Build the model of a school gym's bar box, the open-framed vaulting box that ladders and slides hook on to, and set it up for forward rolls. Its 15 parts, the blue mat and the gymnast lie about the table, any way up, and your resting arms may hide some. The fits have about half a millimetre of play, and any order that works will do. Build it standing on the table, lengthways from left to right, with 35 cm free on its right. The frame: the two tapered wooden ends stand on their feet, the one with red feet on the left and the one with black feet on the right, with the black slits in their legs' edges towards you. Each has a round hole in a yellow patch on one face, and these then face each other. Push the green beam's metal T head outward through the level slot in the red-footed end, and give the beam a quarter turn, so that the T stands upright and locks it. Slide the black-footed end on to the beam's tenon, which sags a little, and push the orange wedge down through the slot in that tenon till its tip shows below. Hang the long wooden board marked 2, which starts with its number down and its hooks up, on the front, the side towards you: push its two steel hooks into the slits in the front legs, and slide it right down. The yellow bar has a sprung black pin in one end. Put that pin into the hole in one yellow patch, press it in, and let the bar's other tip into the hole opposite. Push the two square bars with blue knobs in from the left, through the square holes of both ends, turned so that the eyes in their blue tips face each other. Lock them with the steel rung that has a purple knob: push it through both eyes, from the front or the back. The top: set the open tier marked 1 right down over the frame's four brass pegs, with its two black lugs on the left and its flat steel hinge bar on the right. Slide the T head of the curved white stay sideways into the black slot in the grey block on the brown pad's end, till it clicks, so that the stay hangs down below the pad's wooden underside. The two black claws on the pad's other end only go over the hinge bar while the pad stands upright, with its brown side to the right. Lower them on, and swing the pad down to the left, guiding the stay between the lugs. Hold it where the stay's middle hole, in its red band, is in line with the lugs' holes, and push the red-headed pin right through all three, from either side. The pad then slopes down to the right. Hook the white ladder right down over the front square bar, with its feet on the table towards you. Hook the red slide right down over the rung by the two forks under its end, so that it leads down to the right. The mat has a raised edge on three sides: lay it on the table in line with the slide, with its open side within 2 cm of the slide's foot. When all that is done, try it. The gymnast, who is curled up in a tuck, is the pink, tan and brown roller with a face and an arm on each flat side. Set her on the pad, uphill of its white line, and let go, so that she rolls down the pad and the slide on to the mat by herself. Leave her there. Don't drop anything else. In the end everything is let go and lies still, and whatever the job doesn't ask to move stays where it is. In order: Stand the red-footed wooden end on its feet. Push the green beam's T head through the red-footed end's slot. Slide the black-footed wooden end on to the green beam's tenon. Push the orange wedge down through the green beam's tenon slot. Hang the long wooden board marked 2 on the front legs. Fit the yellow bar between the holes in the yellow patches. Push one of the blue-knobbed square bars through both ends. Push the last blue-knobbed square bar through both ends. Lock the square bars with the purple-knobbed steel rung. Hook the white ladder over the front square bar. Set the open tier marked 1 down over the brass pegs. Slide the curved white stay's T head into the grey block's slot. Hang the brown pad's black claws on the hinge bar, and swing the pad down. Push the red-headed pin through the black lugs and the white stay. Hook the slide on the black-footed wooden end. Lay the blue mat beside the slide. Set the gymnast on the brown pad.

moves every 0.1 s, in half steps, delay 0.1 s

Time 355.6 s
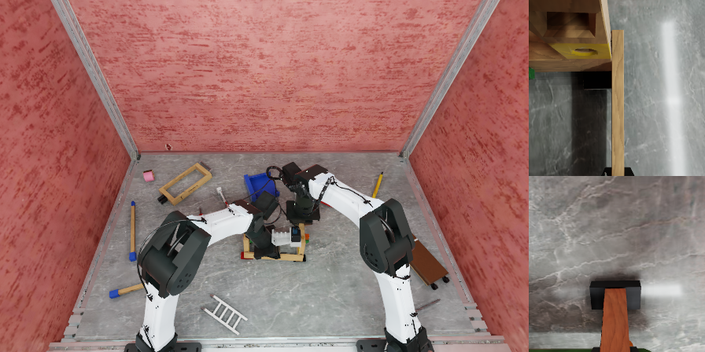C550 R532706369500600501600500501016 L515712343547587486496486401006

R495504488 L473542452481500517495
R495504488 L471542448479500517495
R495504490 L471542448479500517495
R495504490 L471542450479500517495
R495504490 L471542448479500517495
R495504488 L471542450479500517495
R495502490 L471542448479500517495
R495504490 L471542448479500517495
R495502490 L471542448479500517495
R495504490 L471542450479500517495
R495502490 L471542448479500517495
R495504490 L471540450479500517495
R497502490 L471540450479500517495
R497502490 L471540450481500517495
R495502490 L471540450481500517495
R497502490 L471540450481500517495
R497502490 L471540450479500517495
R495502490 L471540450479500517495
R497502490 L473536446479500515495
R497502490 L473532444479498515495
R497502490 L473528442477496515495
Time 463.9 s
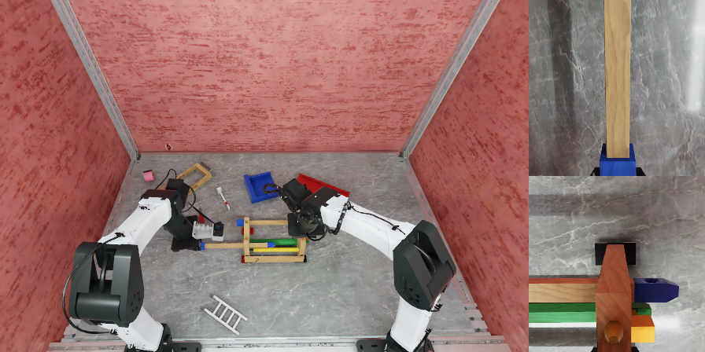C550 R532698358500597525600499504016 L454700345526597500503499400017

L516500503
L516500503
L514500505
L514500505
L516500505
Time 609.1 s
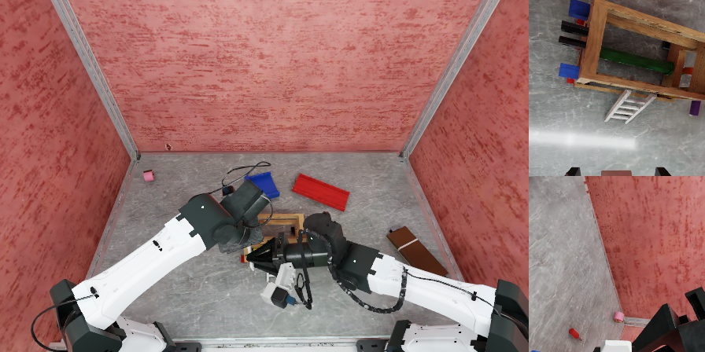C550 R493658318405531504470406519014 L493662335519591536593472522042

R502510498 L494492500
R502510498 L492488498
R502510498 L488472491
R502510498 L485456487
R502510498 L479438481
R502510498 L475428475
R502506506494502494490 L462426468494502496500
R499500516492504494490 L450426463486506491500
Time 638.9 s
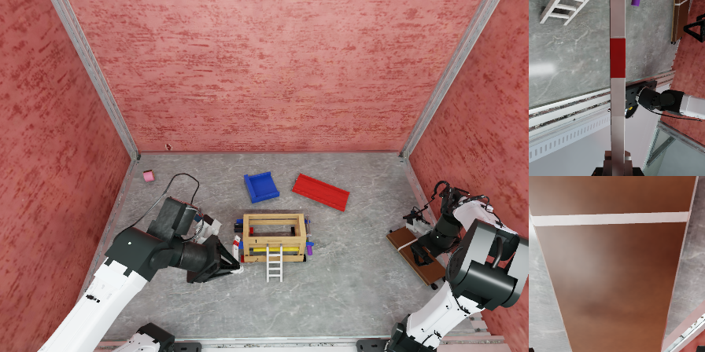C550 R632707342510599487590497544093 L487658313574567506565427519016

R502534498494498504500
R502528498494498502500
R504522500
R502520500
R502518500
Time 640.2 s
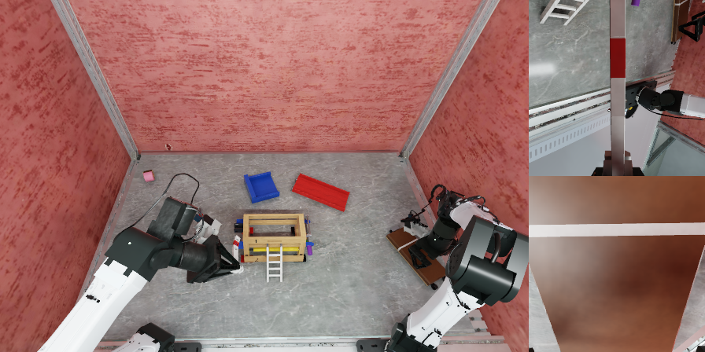C550 R632711342509598485589499545093 L487658313574567506565427519016

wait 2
R502504500502500502500
R502506500
R502510498
R500512498
R500514498
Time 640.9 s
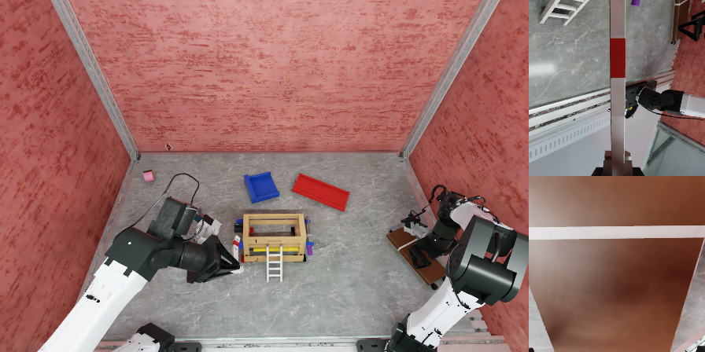C550 R632712342509598485589498546093 L487658313574567506565427519016

R500516498
R500518498
R500520496
R502520498
R502520498
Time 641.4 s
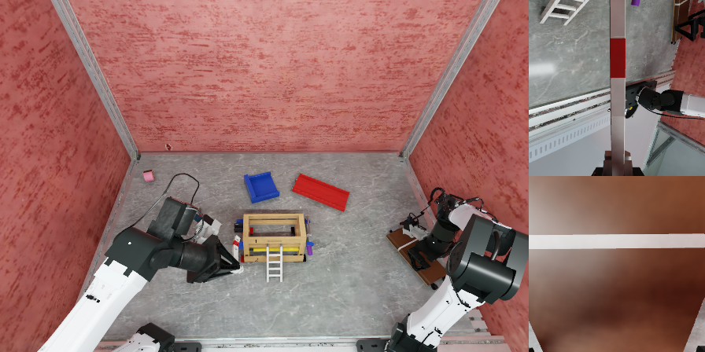C550 R632715341509598485589499546093 L487658313574567506565427519016

R502520498
R500520498
R500514500
R500508500
hold
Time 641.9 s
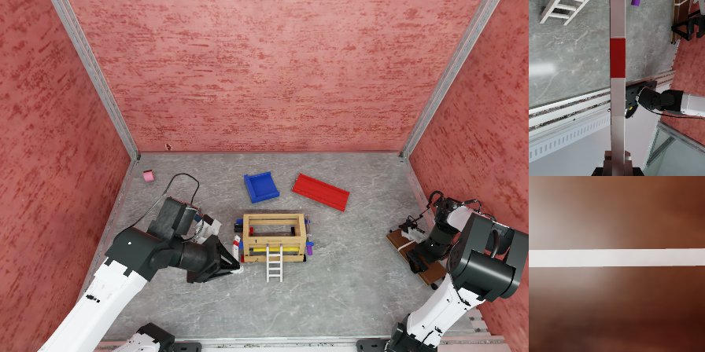C550 R633718341509598485589499546093 L487658313574567506565427519016

hold
hold
hold
hold
hold
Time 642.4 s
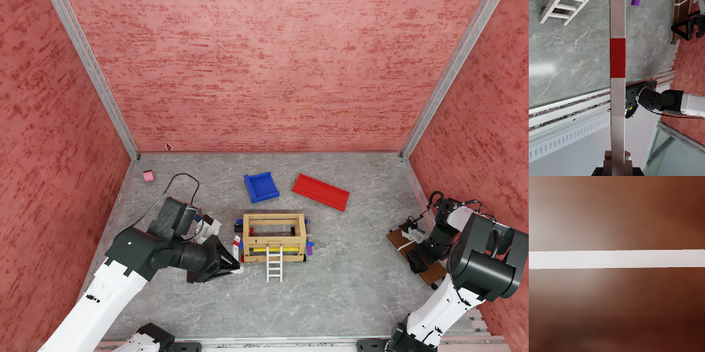C550 R633718341509598485589499546093 L487658313574567506565427519016

hold
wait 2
R500500502502500500460
R500500502502500500460
R500500502502500500460
R500500502502502500460
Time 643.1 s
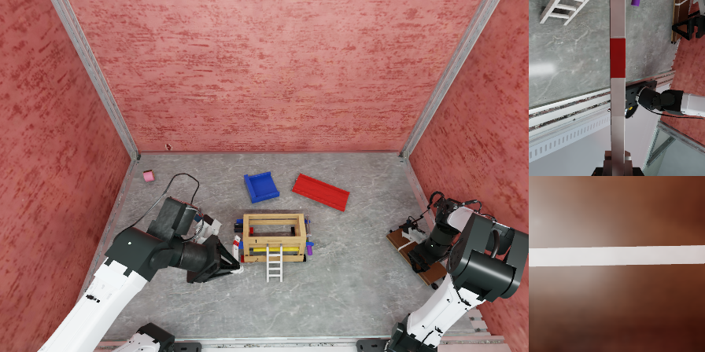C550 R633718340509598485589499546081 L487658313574567506565427519016

R500500502502500500460
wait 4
R500492502 L497494510498494500490
R500482502 L497488518496488498490
R500464504 L492470534490478495490
R498446508 L487456549488468493490
R490424530508492498490 L481440559484458491490
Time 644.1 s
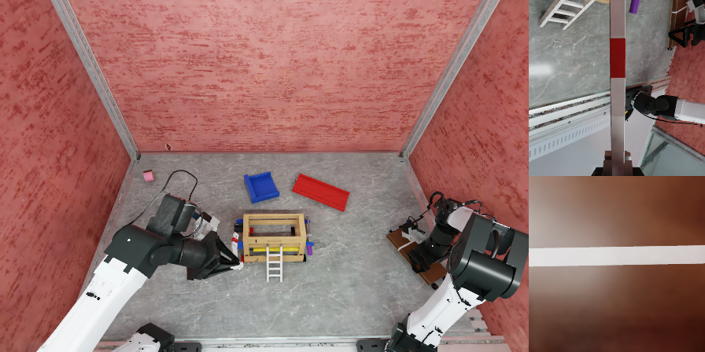C550 R633718340509598485589499546082 L487656315574567508564426522016

R483408553514486497490 L477436557479454489490
R472408571520482497490 L475442549477458489490
R458416578520478499490 L476452541477462489490
R452426575520476501490 L478460533477466489490
R465442552516484501490 L485476517480476491490
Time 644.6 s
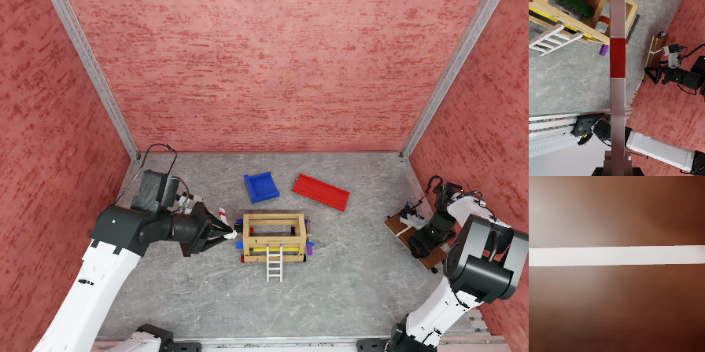C550 R630707351510599493585495553082 L483643329574563524549425544016

R463442554516484501490 L485476517482478491490
R457440558518482501490 L483476521482476491490
R448430575524476499490 L478470529483472489490
R456440564520480499490 L483476521484478491490
R453440559520482501490 L481482521484476491490
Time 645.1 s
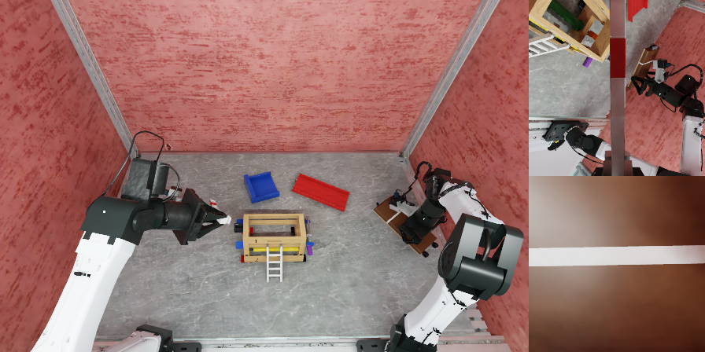C550 R622701361509600503578491562082 L479637335573561532537426556016

R451440561522482501490 L479486525483476489490
R438436571524478503490 L474484533481472489490
R449444559520480503490 L481488525484478491490
R445446559520480503490 L481494525485478489490
R441450559520480503490 L478500527483476489490
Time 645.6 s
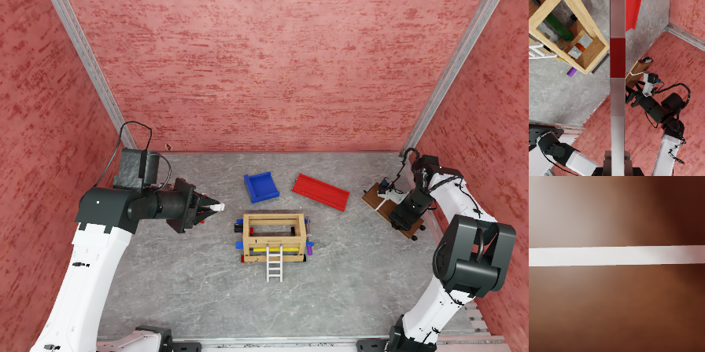C550 R614695370507599512571486569082 L475634340571560537525429566016

R428448566522476505490 L472502539483472487490
R439454557518482505490 L480500533487478489490
R439458557518482507490 L480506537487480489490
R435460557518480507490 L478514539487478489490
R420458562520476507490 L471522547485474487490
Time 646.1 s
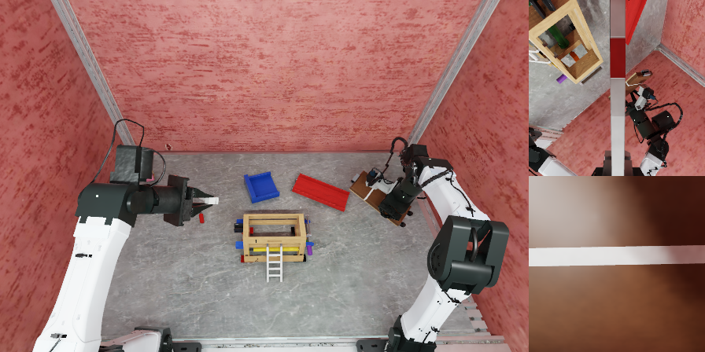C550 R604689379503598522562481576082 L471636346568560541510436576016

R433460554518480505490 L478520537489480489490
R429458554520480507490 L478532531485482489490
R427456556522480507490 L478544531483482489490
R415454561524478509490 L476554535481480489490
R427456554522480507490 L480546529484484491490
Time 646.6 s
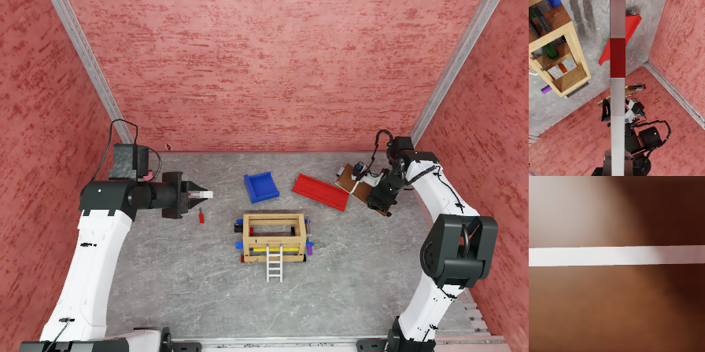C550 R592686386496596528552478582082 L466641353566560545497442581016

R423456552522480509490 L487536523488486491490
R419456552524480509490 L487530517492488494490
R405452557526476509490 L487532515490488493490
R419456550524480509490 L487526511492490494490
R417454548523480511490 L492518508494494496490
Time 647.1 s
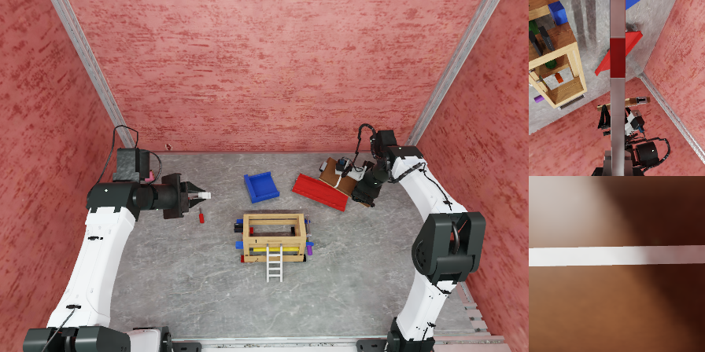C550 R580683391490594532543475587082 L464646356565561546489447584016

R415454545523480511490 L494514504496496498490
R401452549523476511490 L498512502
R411454543523480511490 L498514502494498498490
R410454539523480513490 L498514500494498498490
R410454535523480513490 L498514500494498498490
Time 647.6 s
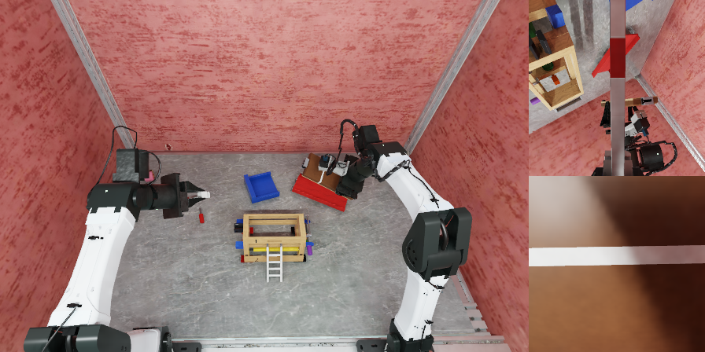C550 R564680395481591536532471590082 L463647357564560547487447584016

R396452538523476515490 L498512500494498498490
R408454535523480513490 L498512500494498498490
R406454531523480515490 L498512500
R404452527523478515490 L498512500
R390450528523476517490 L498512498
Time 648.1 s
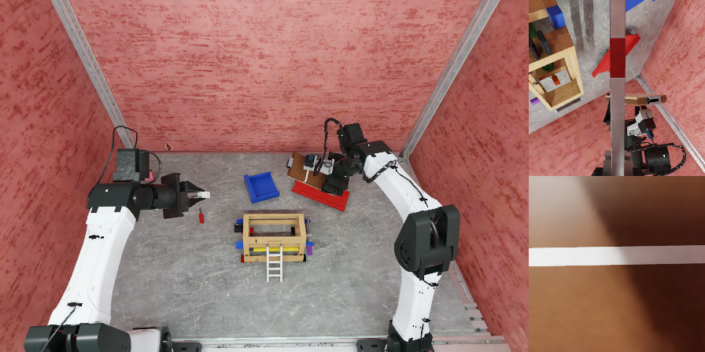C550 R551679397473588538523467592082 L463647357564560547487448584016

R404452527521480515490 L498512498
R403452521521480515490 L498510498
R401452517521478517490 L498506500
R389450516523476519490 L498506500
R403452517523480517490 L498506500
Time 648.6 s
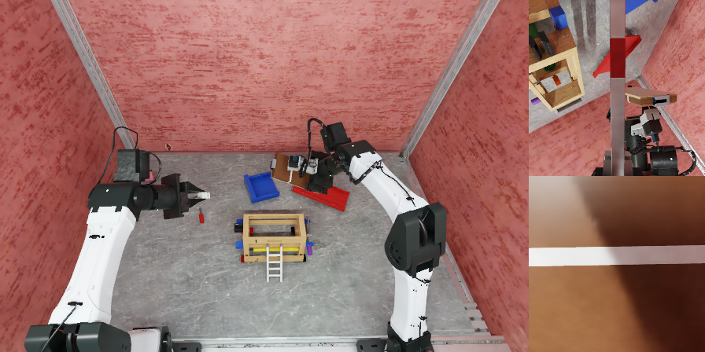C550 R536678398464585538513464593082 L463648357564561547487449585016

R401452511521478517490 L498506498
R399450508521478519490 L498504498
R388448506523476521490 L498504498
R401450507521480519490 L498506498
R400450501521478519490 L498506498
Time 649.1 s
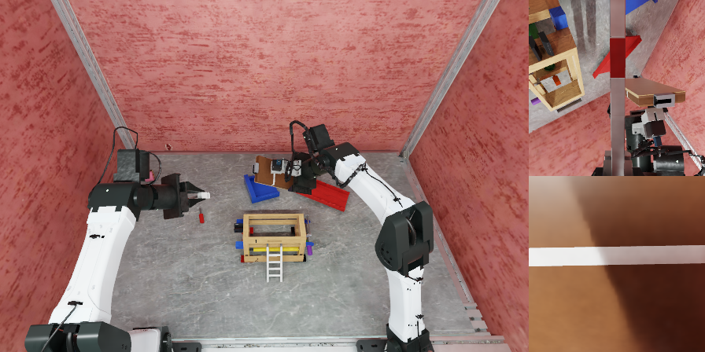C550 R523677396457582537504461592082 L463648357564561547487449585016

R398450500521478521490 L498506498
R388450494523476521490 L498506498
R402450497521480521490 L500506498
R404450495519480521490 L500504498
R414448497519482521490
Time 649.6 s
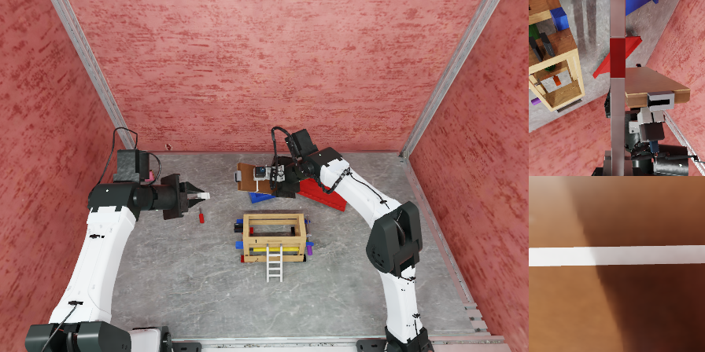C550 R508678392448579533493458590082 L463648357564561547486449585016

R418448497519484521490
R420450496517484519490
R426450496517486519490
R440450503515488519490
R448450503515490517490
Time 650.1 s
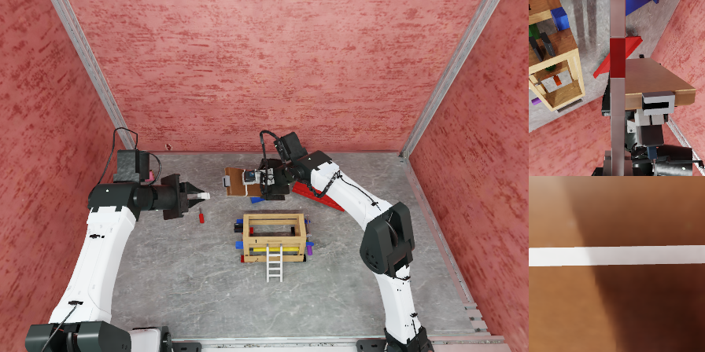C550 R498678389443576530487455588082 L463649357564561547486449585016

R450450503515492517490
R448450501515492517490
R446450499515490517490
R446452499513490517490
R448454501513490517490
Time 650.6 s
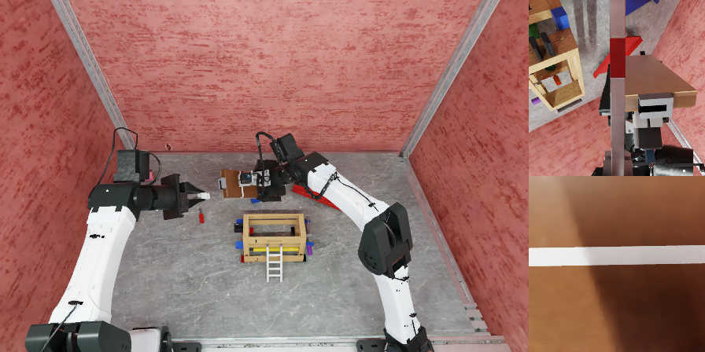C550 R495677388441575530485454587082 L463649357564561547486449585016

R454454503513492517490
R458452506513494517490
R462450506513494517490
R464450506513496517490
R464450506513496515490
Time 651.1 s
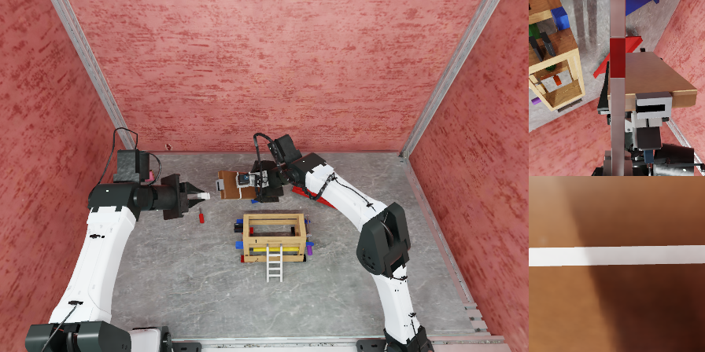C550 R493678387440574529484453587082 L463649357564561547486449585016

R466452506511496515490
R466454504511496515490
R466452504511496515490
R466454504511496515490
R466452504511496515490
R466452504511496515490
R466452504511496515490
R466452504511496515490
R466452504511496515490
R470456504511496513490
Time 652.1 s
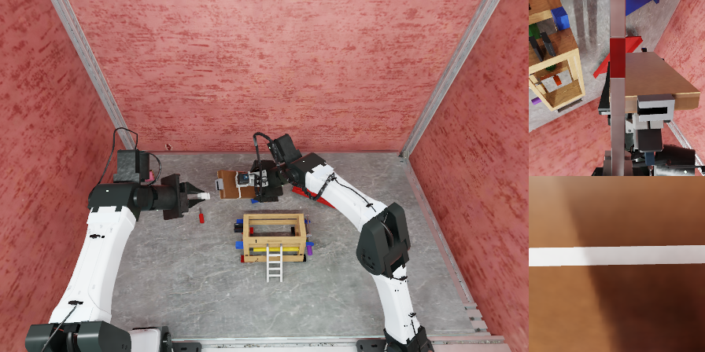C550 R492676388438573529484452586082 L463649357564561546486449585016

R478468505507498510490
R490484505504500506490
R498492504
R500494504
R500494504
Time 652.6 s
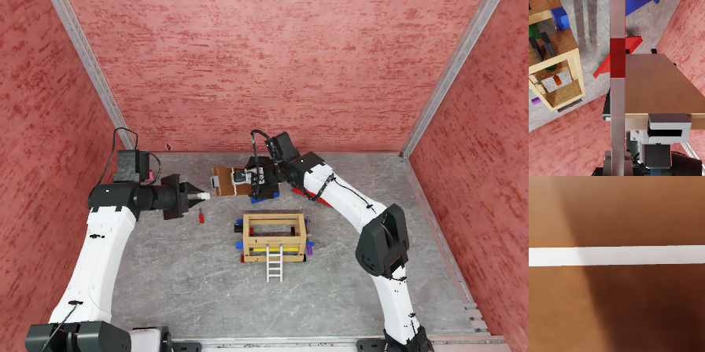C550 R489672388435569531484448584082 L463649357564561546486449585016

R500494504
R500494504
R500494504
R500494504
R500494504
R500494504 L504504504
R500494504 L508506506
R500496504 L510508509
R500496502 L511506515
R502498502 L513506519
L511506519
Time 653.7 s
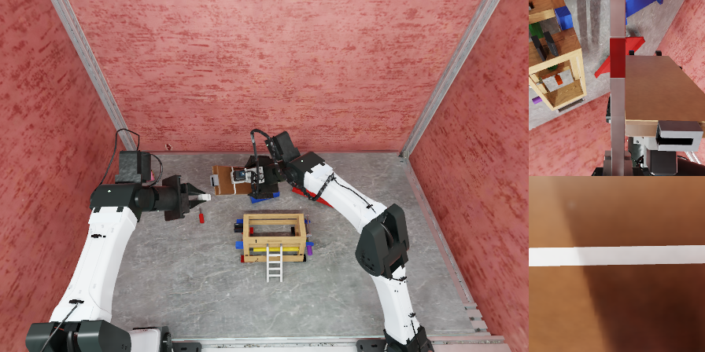C550 R489672388434569531485448584082 L464650357565561546485451586016

L509508521
L509510523
L509510521
L509510523504496502490
L507510522504496502490
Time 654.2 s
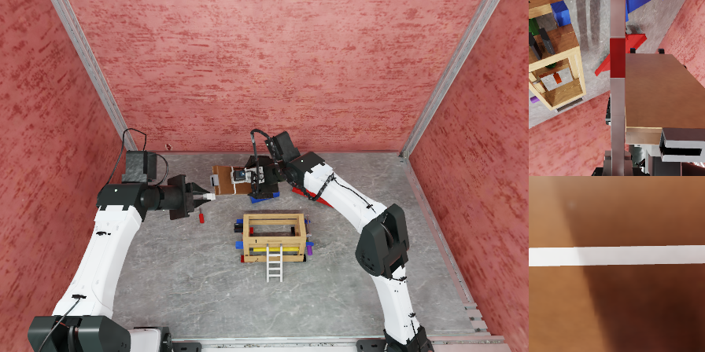C550 R489672388434569531485448584082 L466651358566560545486452586016

L507508524504496502490
L503504526506496504490
L501500526506496504490
L496496528506496504490
L496492528506498504490
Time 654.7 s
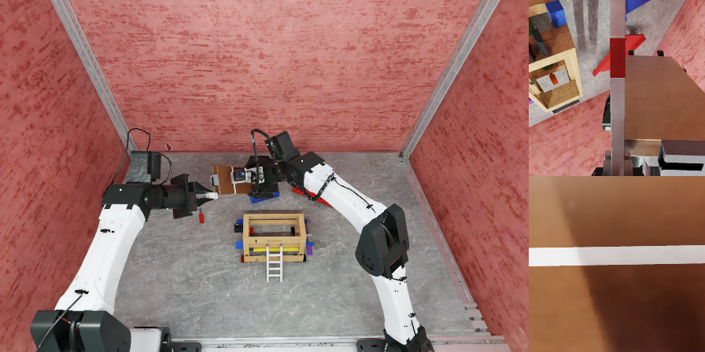C550 R489672388434569531485448584082 L467653360566560545485452586016

L496488528506498504490
L494480528508498504490
L497478522510498505490
L497482516508498504490
L497484514508498504490
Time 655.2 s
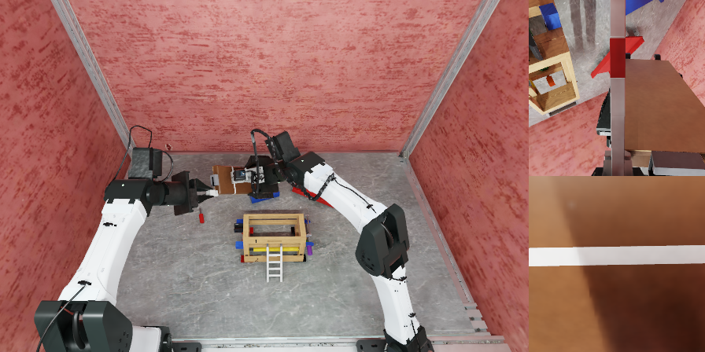C550 R489672388434569531486448584082 L467653363566560544484453587016

L497484514508498504490
L497484514508498504490
L499484514508498504490
L497484514508498504490
L497488512506498504490
L497492510506498504490
L497492510506498504490
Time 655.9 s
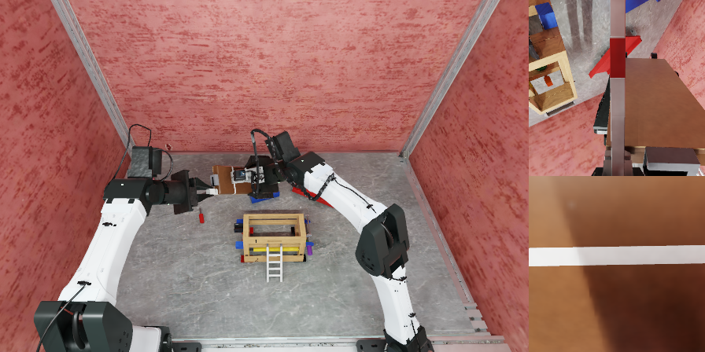C550 R489672388434569531486448584082 L467652363566560545484452586016

L497492510506498504490
L497492510506498504490
L497492510506500504490
L497492510506498504490
L497492510506498504490
L499490510506500504490
L497492510
L497490510
L498492508
L500492508
L500492508
L500492508
L498492508
L498492508
L498494508
L498496506
L498496506
L498496506
L498496506
L498496506
L500496506
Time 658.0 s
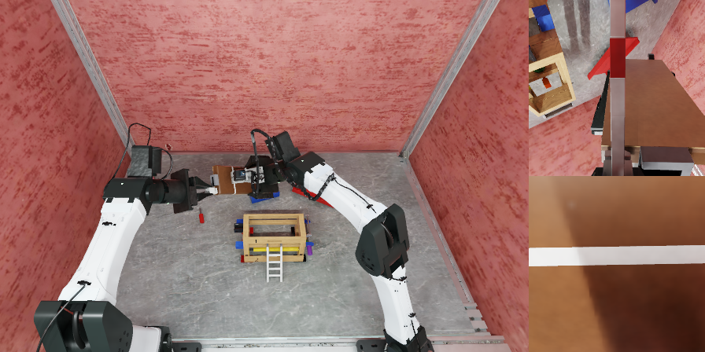C550 R489672388434569531486448584082 L467652364565560546485451586016

L500496504
hold
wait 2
L504500496
L506502492
L507502488
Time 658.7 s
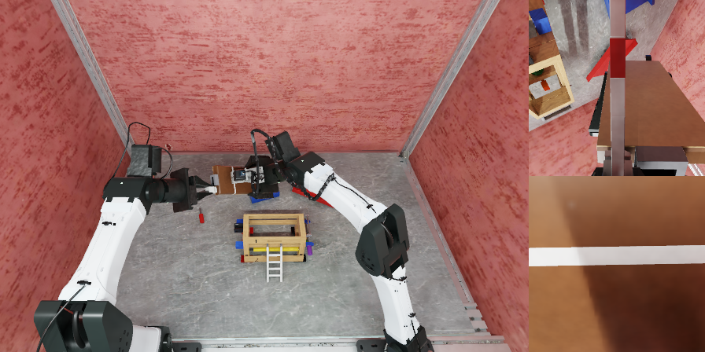C550 R489672388434569531486448584082 L466651364564560547485450585016

L505502488500502500490
L503502490
L500498494
L500496500
L500494502
L498492506
L498496502
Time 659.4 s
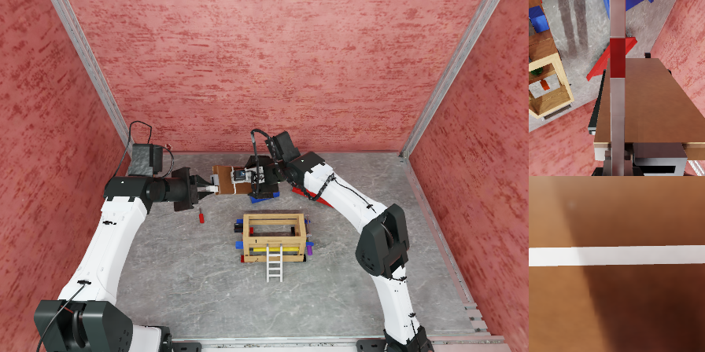C550 R489672388434569531486448584082 L467650365565560547486449585016

L500502498
L502502496
L502502496
L500502496
L500502496
L500502496
L500502496
L502502494
L502502494
L502502496
L500502496
L500502496
L500502496
L502502496
L502500496
L502500496
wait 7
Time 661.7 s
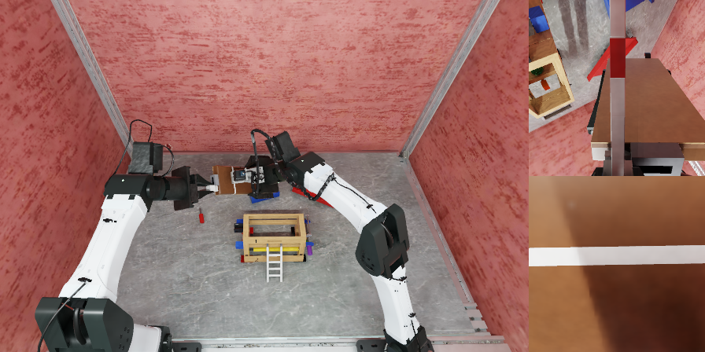C550 R489672388434569531485448584082 L467650365565561546486450585016

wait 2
L500498502500498500490
L498498504
L496496506
L496496508
L497496510
L497494512
L495492516
L495488518
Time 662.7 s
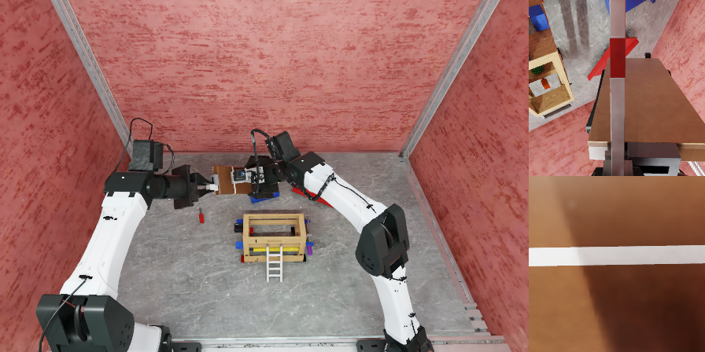C550 R489672388434569531486448584082 L467650365565561545486451586016

L495486520
L493484522
L493484522
L495486520
L495486518
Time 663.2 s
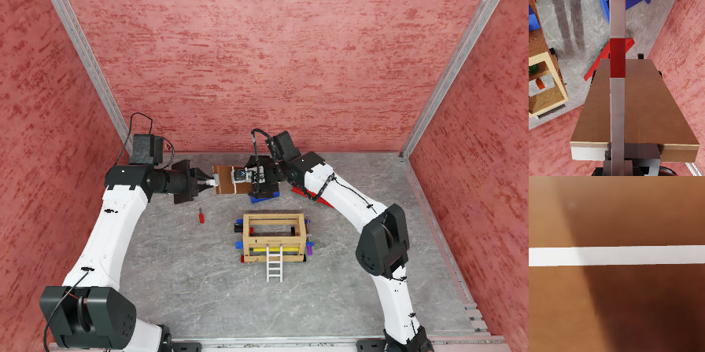C550 R489672388434568531486448584082 L467649368564562545486451586016

L495486518
L495490514
L495492510
L496494506
L496496506
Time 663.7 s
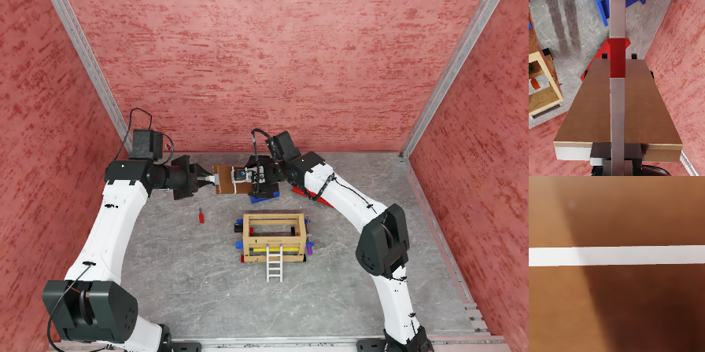C550 R489672388434568531486448584082 L466647370564562545486451586016

L496496506
L496494506
L496494506
L496496506
L496494506
L496496506
L496496506
L496496506
L496496506
L496496506
L496494506
L496496506
L498496506
L498496506
L498496506
L498496506
L498496506
L498496506
L498496504
L498496504
L498496504
L498498502502500500528
L500502502500500500528
L500504500500500500522
